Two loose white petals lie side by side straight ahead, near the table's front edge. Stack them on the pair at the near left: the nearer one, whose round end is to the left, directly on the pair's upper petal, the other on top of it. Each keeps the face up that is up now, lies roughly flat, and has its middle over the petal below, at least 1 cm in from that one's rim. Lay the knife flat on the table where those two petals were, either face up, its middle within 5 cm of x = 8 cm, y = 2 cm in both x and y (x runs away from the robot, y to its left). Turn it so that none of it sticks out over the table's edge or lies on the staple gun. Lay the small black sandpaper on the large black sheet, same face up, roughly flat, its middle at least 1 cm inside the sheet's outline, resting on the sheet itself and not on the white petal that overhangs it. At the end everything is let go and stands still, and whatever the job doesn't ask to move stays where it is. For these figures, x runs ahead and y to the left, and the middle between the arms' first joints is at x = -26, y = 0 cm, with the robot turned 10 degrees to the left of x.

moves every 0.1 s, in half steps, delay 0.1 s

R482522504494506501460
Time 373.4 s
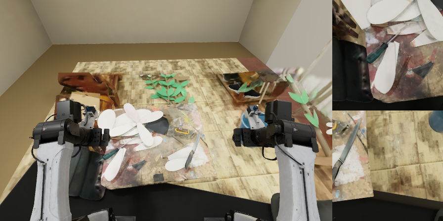C548 R581633330505588548600496497095 L428637329503589546600497499095

R461544511488510503460
R459546513488510503470
R460548517490518503490
R462550523490524503495
R452560524488524505500
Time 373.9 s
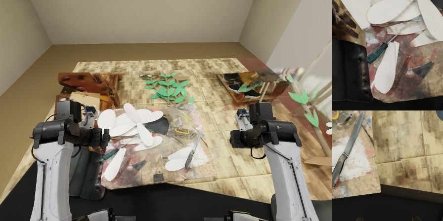C548 R572642330505592539600497495046 L428637329503589546600497499095

R466544523492520503500
R468546521492524503500
R462546523492524503500
R448560524488524503500
R462548519490520503500
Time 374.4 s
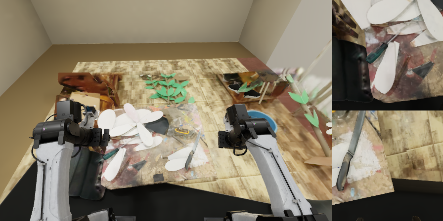C548 R563653333506596529599498486046 L428637329503589546600497499095

R464548519490522503500
R462550519490524503500
R448562520486524503500
R461552515488518501500
R461550515490520501500
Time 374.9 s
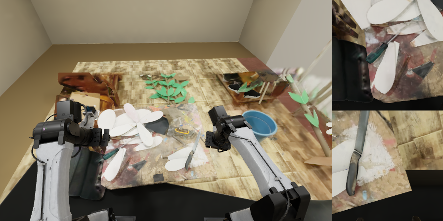C548 R553665337506598518597498477046 L428637329503589546600497499095

R458550517490522503500
R446562518486522503500
R459552515488518503500
R457550514488518503500
R455542514490520505500
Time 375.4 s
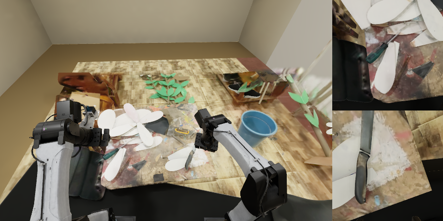C548 R546675339508599509595496468046 L428637329503589546600497499095

R449546514487518507500
R451542516489516507500
R465522513496512506500
R469514511498512506500
R471510510498510506500
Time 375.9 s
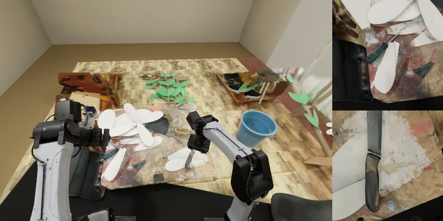C548 R540683341507600502592495461046 L428637329503589546600497499095

R471514510496508504500
R473514508494508503500
R475512506494506503500
R477510506496506504500
R478510504496506504500
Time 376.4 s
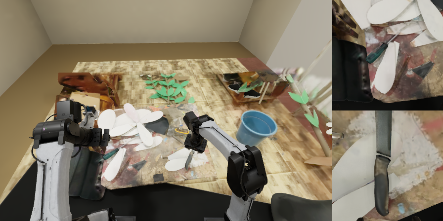C548 R536686342505600500591495458046 L428637329503589546600497499095

R478510504496506504500
R482506504496504502500
R486502503
R488500501
R490498499
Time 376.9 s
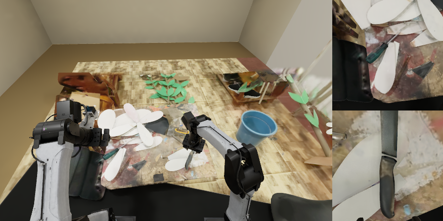C548 R535688343505600498590495456046 L428637329503589546600497499095

R490498499
R492498501
R494500500
R498500496
R500500494
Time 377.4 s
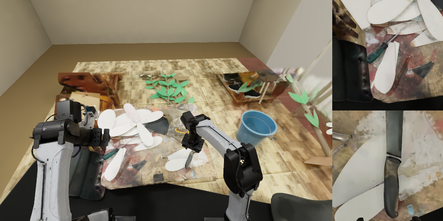C548 R533688343504600498590496456046 L428637329503589546600497499095

R500500494
hold
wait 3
R506530504
R509558509
R509558509
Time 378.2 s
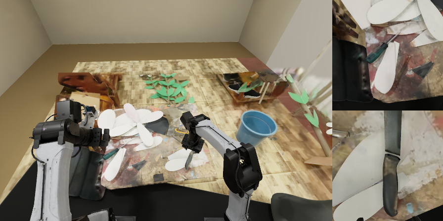C548 R533690343504600498590495456046 L428637329503589546600497499095

R511566509498498498500
R509558513
R511558511
R513550509
R511542509
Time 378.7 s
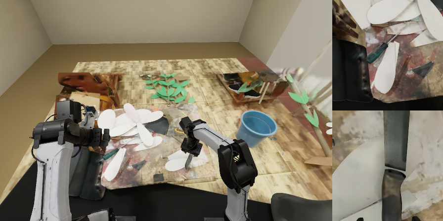C548 R534701343505600495590493456046 L428637329503589546600497499095

R509536509
R509534507
R510534505
R510526503
R512524501
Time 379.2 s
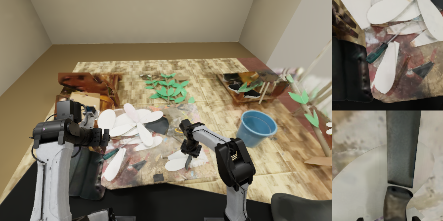C548 R533705344505600496590494456046 L428637329503589546600497499095

R512524501
R512528499
R512528499
R512522499
R512516501
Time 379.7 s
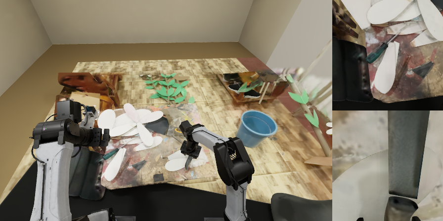C548 R533708344505600496590494456046 L428637329503589546600497499095

R512514499
R512514499
R512514499
R512514499
R512514497
R512514497
R512512497
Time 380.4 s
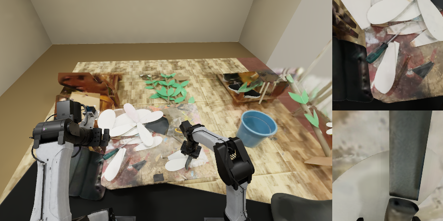C548 R533708344504600496590495457046 L428637329503589546600497499095

R512512497
R512506495
R515498493
R515498493
R515498493
R514498495500500496492
R512498495500500496492
R514498495500502496484
R515498493500502496484
R515498493498500496484
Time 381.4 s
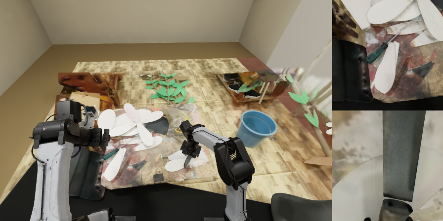C548 R533708345503600497590496457026 L428637329503589546600497499095

R513498493498500496484
R510498495498500496492
R508498495498500496492
R508482495498500496492
R506464495
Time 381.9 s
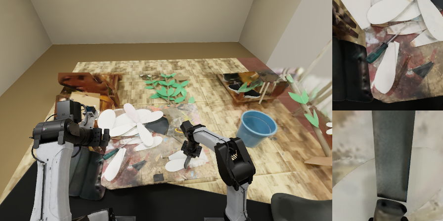C548 R534708344504600497590495457025 L428637329503589546600497499095

R504442496
R494422503
R485426515507500507490
R480440522511500509490
R480458522511500509490
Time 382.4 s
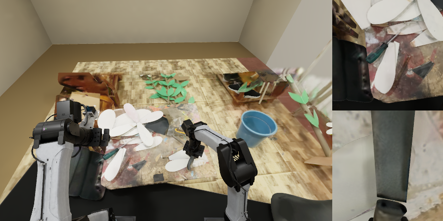C548 R538702341509599492589488457025 L428637329503589546600497499095

R480468522511500509490
R478470526511500509490
R476470528513500509490
R478472526513500509490
R483480517509500507490
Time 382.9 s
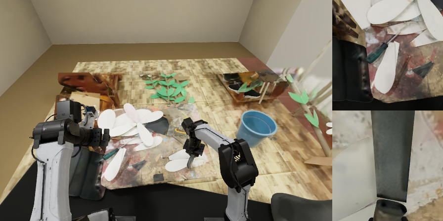C548 R537699343508599494590490457025 L428637329503589546600497499095

R487490509505500506490
R489498507
R492502503
R494502503
R496502502
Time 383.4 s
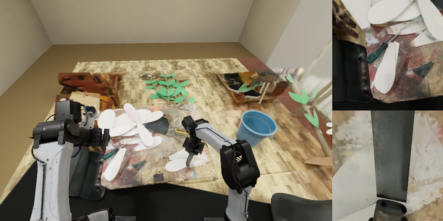C548 R536698344506600496590493456025 L428637329503589546600497499095

hold
hold
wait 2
R522502500500486498490
R544502500500472498490
R564502499500458498490
